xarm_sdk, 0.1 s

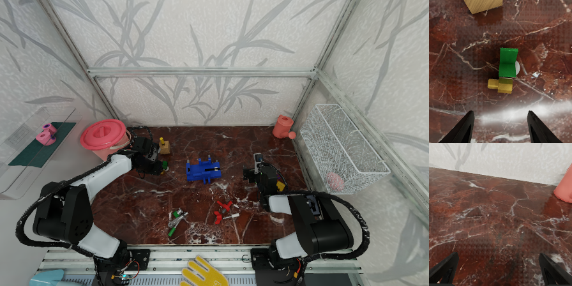R 386 -262 81, 92 8 -38, 12 -99 8, 95. L 367 238 78, 35 -6 -93, -17 -99 0, 56. Camera -53 -57 797, 64 0 -77, 0 -100 0
right.set_servo_cartesian([386.0, -261.9, 81.1, 167.8, -67.0, 18.2])
right.set_gripper_position(850)
left.set_servo_cartesian([367.5, 237.7, 78.1, 179.9, -20.8, -9.7])
left.set_gripper_position(500)

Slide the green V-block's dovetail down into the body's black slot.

right.set_servo_cartesian([395.6, -251.4, 90.8, 167.9, -66.6, 19.9])
right.set_gripper_position(492)
left.set_servo_cartesian([359.9, 243.6, 85.9, 178.5, -23.2, -13.3])
left.set_gripper_position(491)
